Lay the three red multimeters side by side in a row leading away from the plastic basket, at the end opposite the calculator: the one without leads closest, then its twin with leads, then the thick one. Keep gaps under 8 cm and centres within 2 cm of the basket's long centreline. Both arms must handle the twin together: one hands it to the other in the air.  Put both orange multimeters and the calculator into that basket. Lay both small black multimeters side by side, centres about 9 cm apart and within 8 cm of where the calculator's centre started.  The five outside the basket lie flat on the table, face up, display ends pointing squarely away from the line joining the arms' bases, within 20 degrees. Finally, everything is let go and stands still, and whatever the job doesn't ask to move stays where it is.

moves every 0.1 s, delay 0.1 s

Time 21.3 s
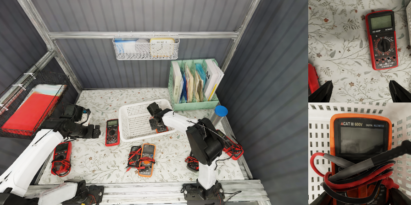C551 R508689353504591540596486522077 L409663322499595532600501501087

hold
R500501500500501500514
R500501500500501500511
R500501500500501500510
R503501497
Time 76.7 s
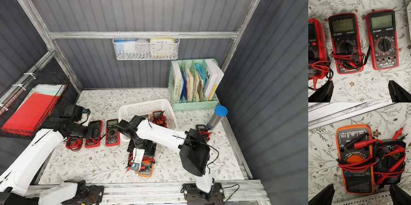C551 R483676299509599487402511515086 L409663322499595532600501501085

R509520494498495493500
R512515492497498492500
R513511491497498492500
R513509491497498492500
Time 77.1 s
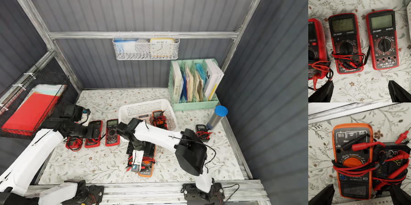C551 R483679299509599488401511512086 L409663322499595532600501501085

R513509491497498492500
R512508492497498492500
R512508491497498492500
R512508492497498492500
R512507492497499493500
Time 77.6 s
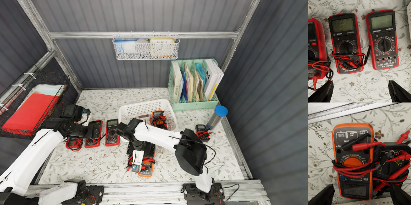C551 R483680299511599487401512512086 L409663322499595532600501501085

R510505493497499494500
R507502496498500496500
R503500498
R501499499
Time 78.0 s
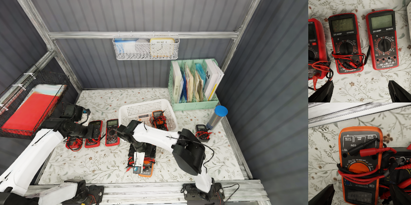C551 R486681297516598485402518511086 L409663322499595532600501501085

hold
hold
R498499501
R498499501
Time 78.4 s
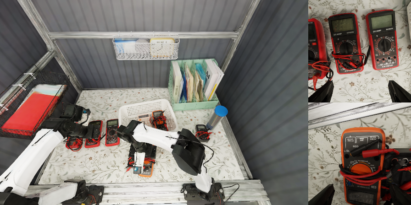C551 R486681297517597485402518510086 L409663322499595532600501501085

R498499501
R498499501
R498499501
R498499501
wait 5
R502504499
R505508498
R505513498
R506517498
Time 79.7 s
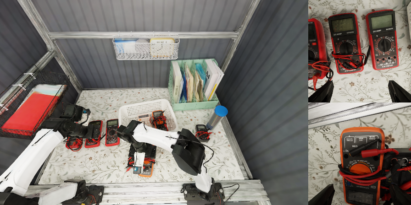C551 R487683296518597484402519510086 L409663322499595532600501501085

R503514500
R501512501
R503508502
R506506501
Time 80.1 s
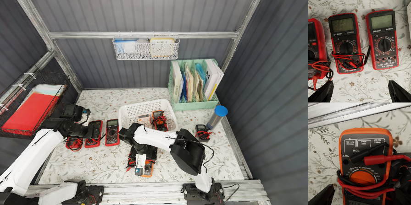C551 R487686296518597484402519510086 L409663322499595532600501501085

R510507500
R513508499
R514511499
R515514499
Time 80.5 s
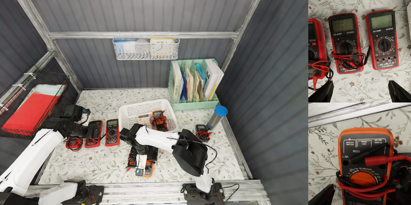C551 R488687296514598486402516511086 L409663322499595532600501501085

R514515499
R514517498498500497500
R514516498498500496500
R514516498498500496500
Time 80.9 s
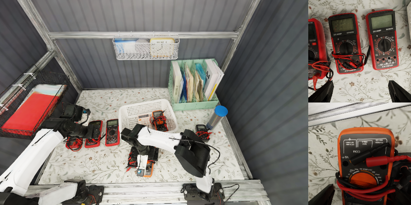C551 R488687296512598487401513510086 L409663322499595532600501501085

R514516498498500495500
R514516498498500495500
R514516498498500495500
R514516498498500495500
R514516498498500495500
R514516498498500495500
R514511498497500491500
R513506497497500488500
R517502496496500487500
